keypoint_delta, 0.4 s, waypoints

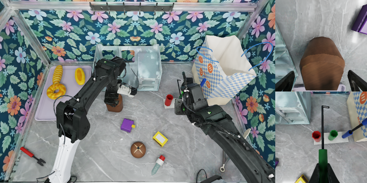R 208 652 347, 0 77 64, 100 0 1, 14. L -109 754 429, 1 100 0, -8 0 -100, 91. Camera 853, 1 85 53, 100 -1 0

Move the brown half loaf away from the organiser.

R500500500515500500486500499 L499553497489501496499501505
